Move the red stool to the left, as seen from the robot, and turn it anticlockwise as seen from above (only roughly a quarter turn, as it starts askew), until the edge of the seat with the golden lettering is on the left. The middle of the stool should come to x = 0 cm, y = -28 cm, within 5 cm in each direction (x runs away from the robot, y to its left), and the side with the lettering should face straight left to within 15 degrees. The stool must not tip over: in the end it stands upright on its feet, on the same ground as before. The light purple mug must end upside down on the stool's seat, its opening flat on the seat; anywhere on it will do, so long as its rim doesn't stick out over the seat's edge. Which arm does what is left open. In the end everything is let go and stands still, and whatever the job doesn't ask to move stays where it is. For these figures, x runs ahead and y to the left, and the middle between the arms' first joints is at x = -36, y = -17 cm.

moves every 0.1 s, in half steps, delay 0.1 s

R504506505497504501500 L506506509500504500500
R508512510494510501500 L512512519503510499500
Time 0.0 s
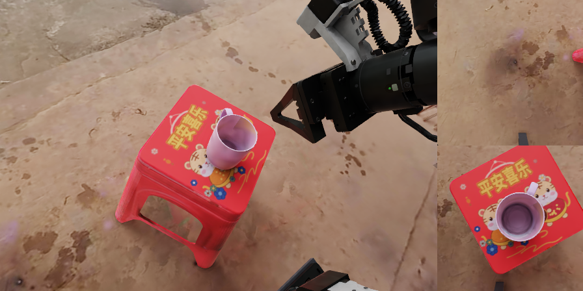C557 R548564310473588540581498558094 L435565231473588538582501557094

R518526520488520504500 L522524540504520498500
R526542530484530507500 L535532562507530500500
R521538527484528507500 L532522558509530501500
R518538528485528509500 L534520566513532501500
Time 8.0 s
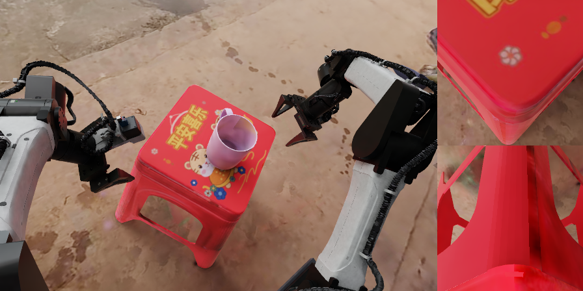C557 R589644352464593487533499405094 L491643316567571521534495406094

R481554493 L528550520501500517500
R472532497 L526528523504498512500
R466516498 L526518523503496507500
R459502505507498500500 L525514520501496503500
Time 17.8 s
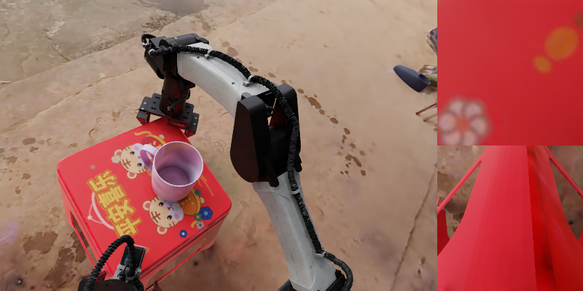C557 R509652343497599485599500484094 L499652257515580557598495481094

R500482538524500496500 L467452496518492509500
R501468536524500496500 L475430491518492509500
R502440542530500493500 L473396479517492506500
R504414550537498493500 L471382463512490503500
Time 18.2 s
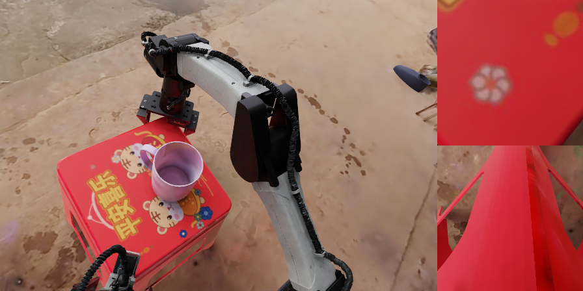C557 R510652346499599490599500484094 L498647255514579560598496482094

R503388552541500495491 L468404464503486492500
R499366551545500500491 L469434471492484479500
R498360534538504503483 L474454489488484467500
R498364515531506503487 L481450500491482457500
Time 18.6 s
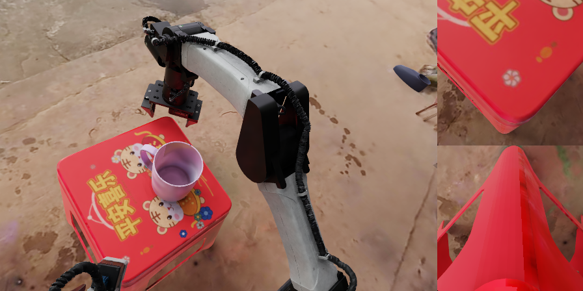C557 R511640351501600503599500483081 L493632251517578561598488487094

R500374500523508505481 L488436511499482452495
R503380483517508503488 L493426519504482451495
R508382472512510503487 L494422522506482449495
R508380468511510505493 L494424522506482449500
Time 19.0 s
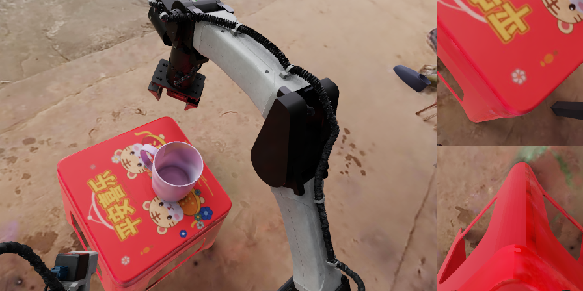C557 R511628352497599510598505479061 L491626252529576558594467496089

R512386454510510504500 L492426521504482448500
R514392440508510505500 L492430521503482450500
R515400430507510504500 L493432519501482449500
R512402427507510507500 L493432519501482449500
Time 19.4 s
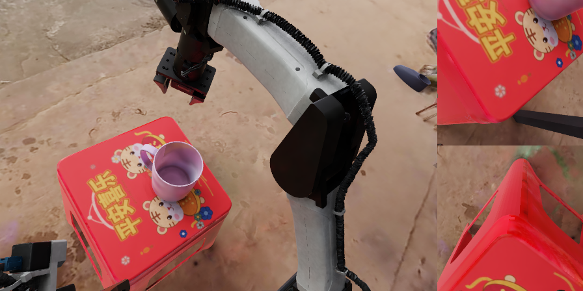C557 R513615345496599511596507474056 L490618254541568561583445505088

R511410429507510507500 L493432519501482449495
R513416426505510508500 L490432520501482449495
R516434418501510506500 L490430520498482450500
R516448409498510503500 L487430520498482450500
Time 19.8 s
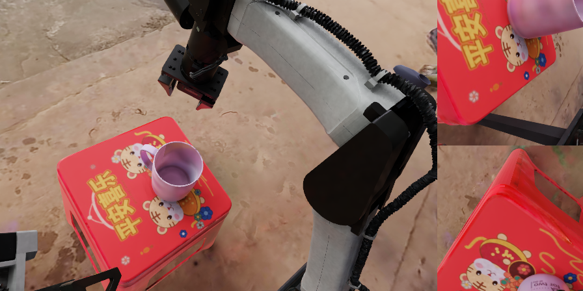C557 R515604334494599512594509468056 L488609257553556563563423515083

R518462403496510500500 L487428520500484451500
R518466403496512500500 L487430518500482451500
R520472404496512500500 L487430518498482450500
R522476412496512500500 L487432518501484453500
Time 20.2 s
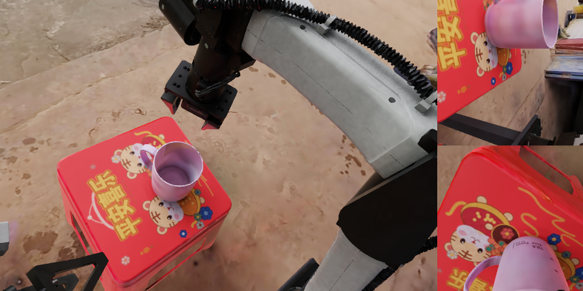C557 R518602319496600506593506463056 L487602259561545566539411524083

R517476435499510502500 L487440518505486465500
R514482443499508502500 L486444519508488472494
R513486449501508503500 L486446519509488477494
R513488449502506501500 L484448518510488480500
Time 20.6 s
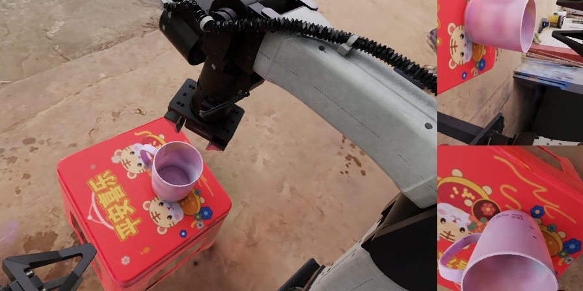C557 R520602311498600503591503459056 L486597260565536567521407530079

R509486456503504502500 L482454517511490486500
R507484466505504503500 L483458516512490489500
R505484473505504503500 L485462512511492493500
R503484476505502503500 L486466510510492495500
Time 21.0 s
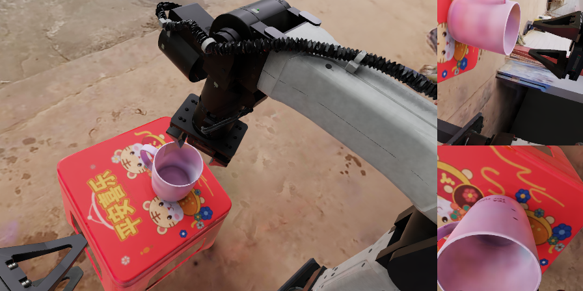C557 R522603305499600500590501456056 L485593261566530569510406531078

R503484476506502506500 L488470509512492496500
R504486474506502506500 L486470510512492496500
R506486475506502506500 L488470509511492497500
R501482484508500505500 L488478504510494499500
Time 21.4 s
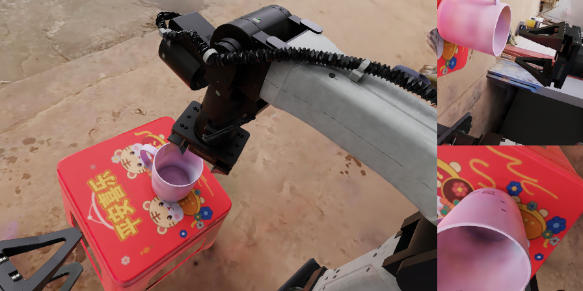C557 R523603302500600498589499454056 L485591263566526570504405532078

R496482491508498505500 L489482503511494502500
R496484495508498505500 L489484503511494505500
R498484496508498505500 L492486502512494507500
R498484496508498505500 L492488502512494507500
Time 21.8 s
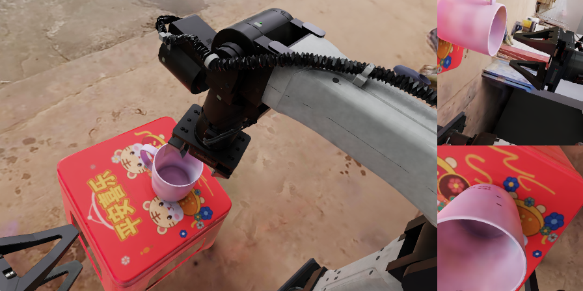C557 R523603301500600498589499454056 L485590263566525571501405532078

R498484496508498505500 L492488502512496507500
R498484496508498505500 L492488502512496507500
R498484499508498505500 L493490500512496507500
R499490502507498504500 L493490500512496507500
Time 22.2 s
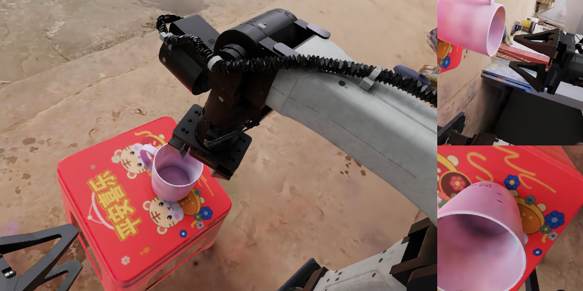C557 R522602300498600499589501454056 L485589263566524571501405532078

R500496504 L492490502512494507500
R501502503 L492490502512494507500
R500502504 L493490500509494508500
R500502504 L491490499509496508500
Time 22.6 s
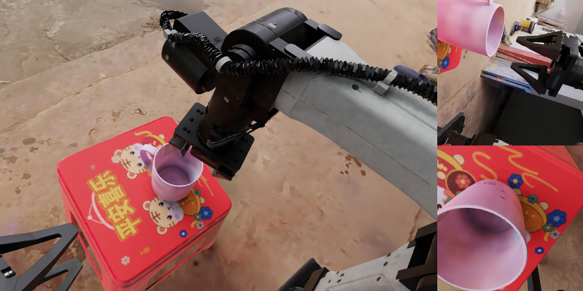C557 R522601300497600501589503454056 L484589263566524571501405531078

R501502503 L491490499509496508500
R501502503 L493490500509496508500
R501502503 L493490500509496508500
R500500504 L493490500509496508500
R500500504 L493490500509496508500
L493490500509496508500
L493490500509496508500
L493492500509496508500
L496492500509496508500
L497496501506496506500
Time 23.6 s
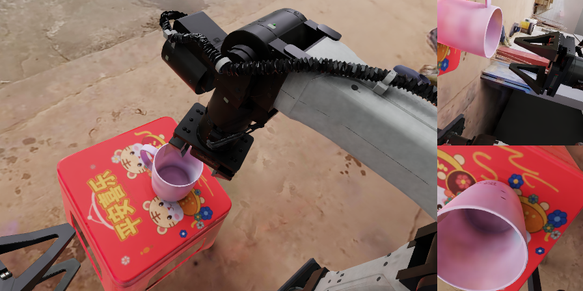C557 R522601300497600501589503454056 L484589263565523572502404530078

L497500501504498505500
hold
hold
R506516499499504497500
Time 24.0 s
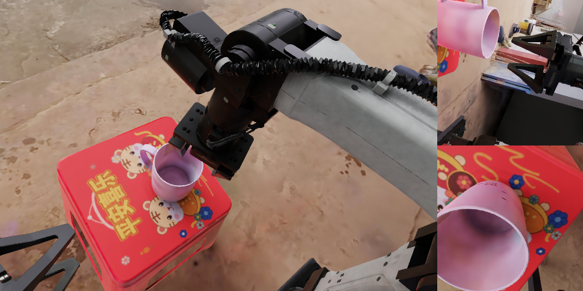C557 R522601300497600501589504454056 L484588263565523572503404528078

R508532495498508496500
R512558489496512495495
R511572486496516495495
R504574493498514499491
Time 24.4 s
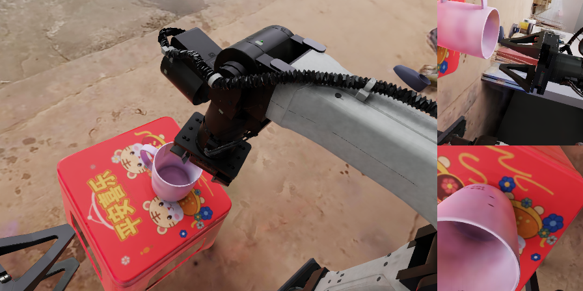C557 R524607299500600499588499452053 L484588263565523573503404528078

R496570502503510502494
R492556509506508506500
R490546508504506505500
R490528508504504505500
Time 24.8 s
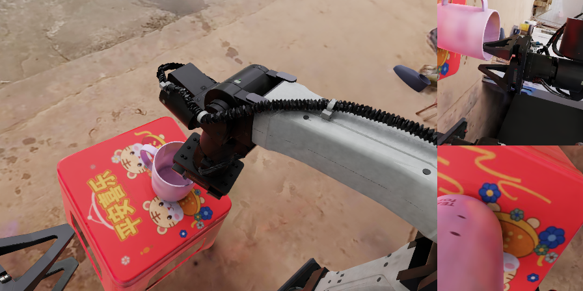C557 R525618297501600498586498449047 L484588263564523573504404527078

R493514507
R495510504500504500460
R500508500498504499460
R501508498498504499473
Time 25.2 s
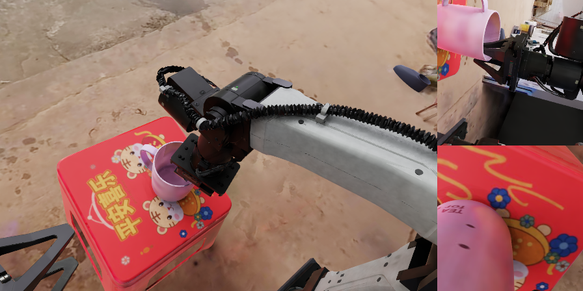C557 R524620298499600500586501449007 L484588263564523573504404527078

R501508498498504499493
R500508500498504499494
R500508500498504499494
R500496500500502500495
R500486500
R500462500503498502495
R500440500505496503495
R496430502512490507495
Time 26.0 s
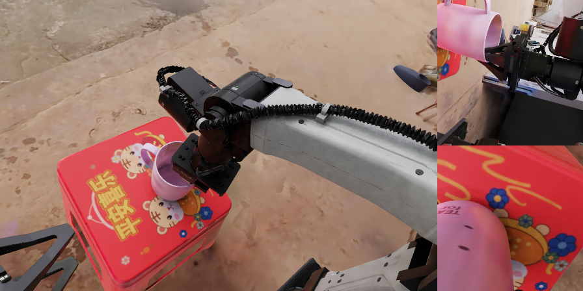C557 R524619299499600500586501449006 L484588263564523573504404527078

R496430502517486511495
R498452503525478513495
R496470507531470515495
R493486512534466517495
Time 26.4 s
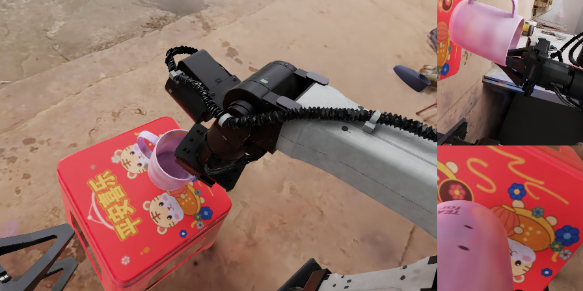C557 R524610299491599512589513456006 L484588263564523573504404527078

R483490520540464520495
R472488530544464525495
R467482534547462527495
R463478536549462528495
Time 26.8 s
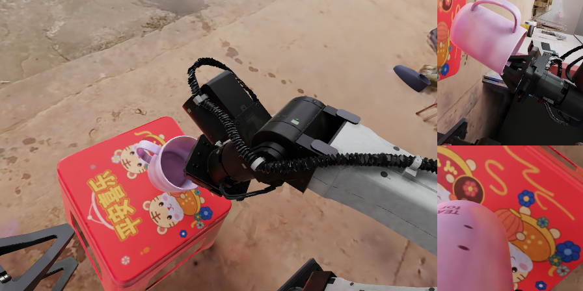C557 R525611298483596523593523471006 L484588263564523573504404527078

R462474538550462529495
R460472539550462529495
R460468539551462532495
R457464539551462532495
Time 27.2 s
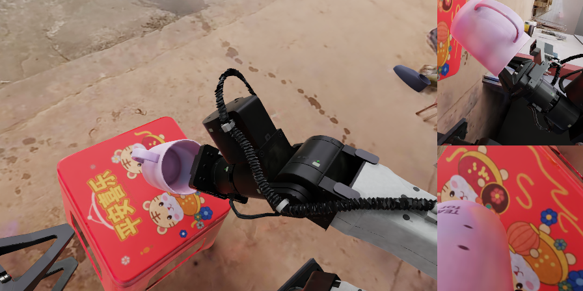C557 R523611300469588536593536493006 L484588263564523573504404527078

R455460538552460534495
R452456539551460536495
R452452539552458537495
R449448537554456538495
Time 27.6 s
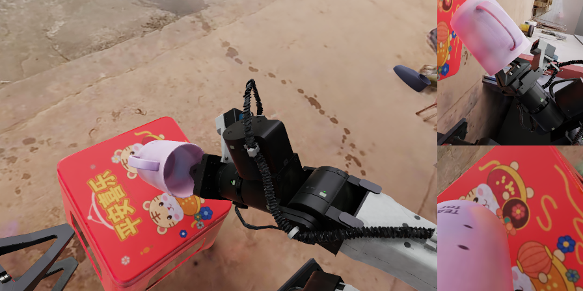C557 R521612302453575546588544518006 L484588263564523573504404527078

R448442534556456539495
R448438531557454540495
R449432529558454543495
R450428528560454544495 L503500502
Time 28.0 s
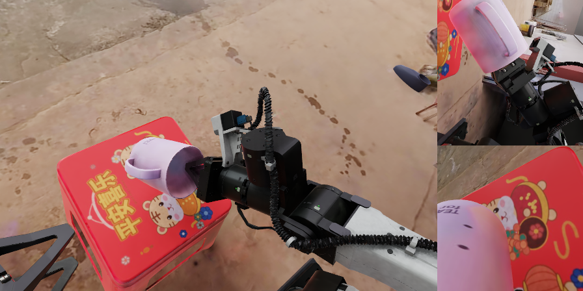C557 R519613305439563548579548537006 L484588263564523573504404527078

R451426526561454542495 L506502506
R450430523560452540495 L511504512
R455432519560452540495 L517504518
R457430516563452539495 L519506523
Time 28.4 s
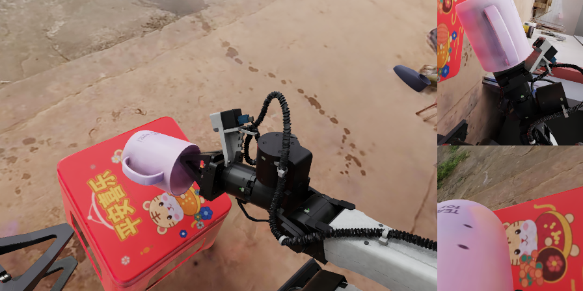C557 R516611308423543546563549560006 L484589264563523574504404527078

R460428511563454539495 L520506524
R466426505554460534495 L515506521
R471426501553464533495 L513510520
R477430500552464530495 L513514520495498497500
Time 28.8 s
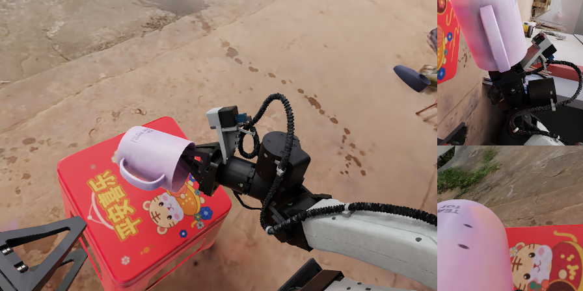C557 R512609310413528540549545575006 L486588266564523574505403525078

R479444499549466528495 L515516521495498497500
R485450498545468526495 L514516523493498496500
R485446498546470524495 L512516522493498496500
R489446495541476521495 L510516518495498497500
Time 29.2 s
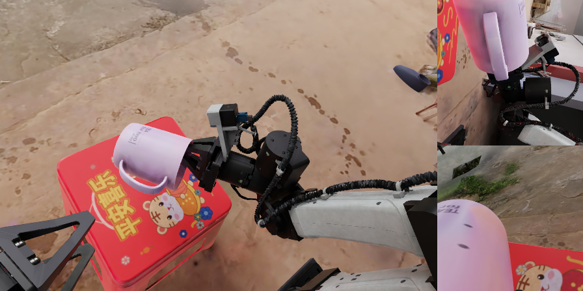C557 R510608311407516533537539584006 L488588267563522574505403525078

R490448496534482517495 L506514513495500497500
R492450497529486513495 L504514512495500497500
R493458500524490510495 L505514510495500497500
R496466502520490510495 L505512510495500497500
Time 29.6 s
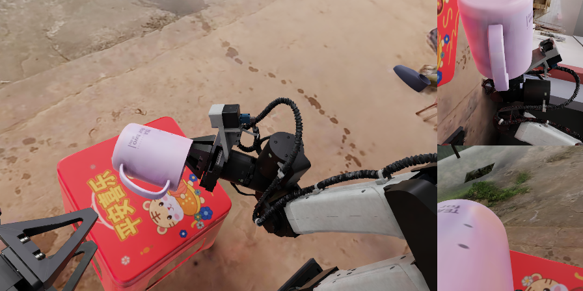C557 R510605310405509529530534589006 L488589268563522574505403525078

R495468504518492509495 L505512510495500497500
R495470504518492509495 L505514510495500497500
R495472504516492508495 L505514510495500497500
R495472504516494508495 L506514509495500497500
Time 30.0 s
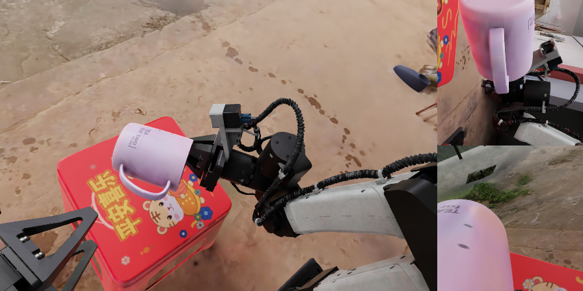C557 R510604310404508528529533590006 L488588268563522575505403525078

R497474505515494507495 L506514509493500496500
R497474505515494507495 L506516509493500496500
R497474505515494507495 L506514509493500496500
R497474505515494507495 L506514509495500497500
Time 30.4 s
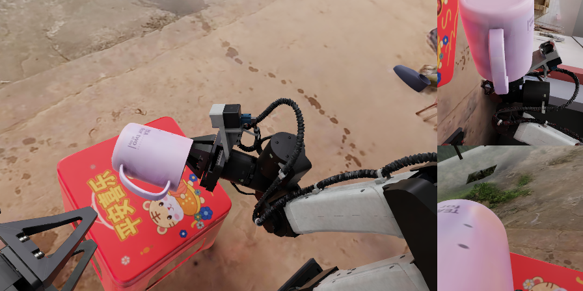C557 R510604310404508528529533590006 L488588268563522575504403525078

R497474505515494507495 L506514509495500497500
R497476505515494507495 L506514509495502497500
R497482501511496505495 L506514509494502499500
R498490499508496503495 L506514509494502499500
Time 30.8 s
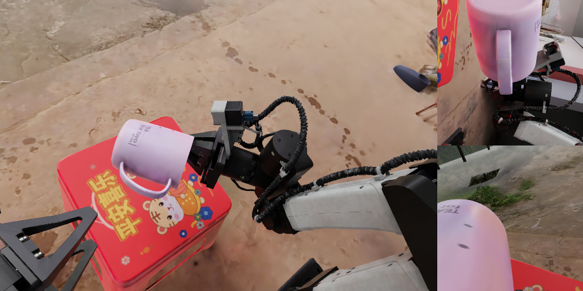C557 R509602311404504526527529592006 L488589268563522575504403525078

R498494499 L506514509495502497500
R500496500 L506512509495502497500
L506514509494502499500
L507512507494502499500
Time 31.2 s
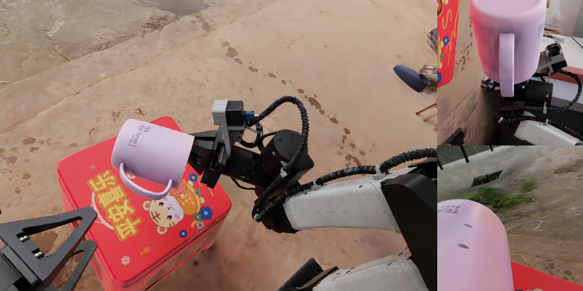C557 R509601310403503525525528593006 L488589268563522575504403525078

L507512507495502497500
L506512509495502497500
L506512509495502497500
L506512509495502497500
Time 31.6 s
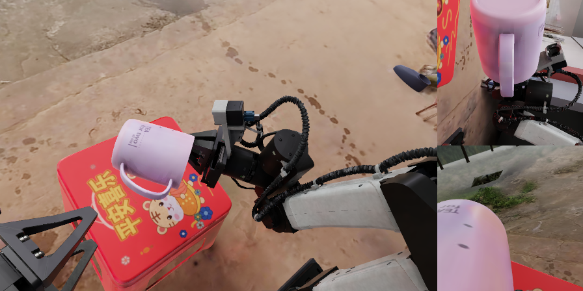C557 R509601311403503525525527593006 L488589268563522575504403525078

L507512507495502497500
L507512507495502497500
L506508506
L506506506
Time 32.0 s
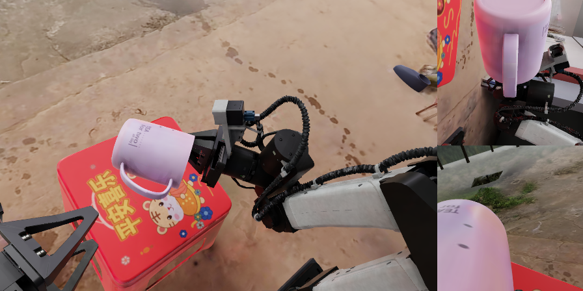C557 R509601311403503525525527593006 L488589269563522574504403526078

L506506506
L514512518498500499500
L522518530501500498500
L537526551505500496500
L542532566509498496500
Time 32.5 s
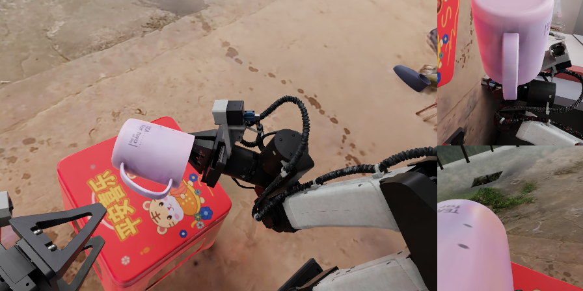C557 R509601311403503525525527593006 L491592271564522573504403525078

L531522557509496496500
L528508557510494499500
L527496559512492500500
L523496550509494501500
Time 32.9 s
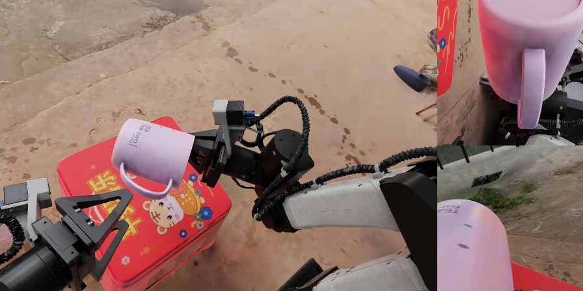C557 R509601311403503525525527593006 L497597278565520573503403524078

L522494551507494500500
L517484553509492501500
L520482555509494501500
L518486547507496500500
